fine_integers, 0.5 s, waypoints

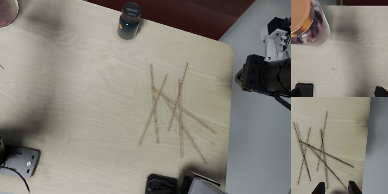R 265 -278 266, 36 2 -93, 5 -100 0, 30. L 279 301 306, 46 1 -89, 2 -100 -1, 92. Camera -7 7 702, 36 -14 -92, 18 -96 22
26537,-27838,26582,-30773,-821,-5736,2993,27875,30131,30629,-30417,-271,-7424,9200

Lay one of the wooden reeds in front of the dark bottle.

20246,-18389,11257,-31083,-3518,-2056,2316,27875,30131,30629,-30417,-271,-7424,9200
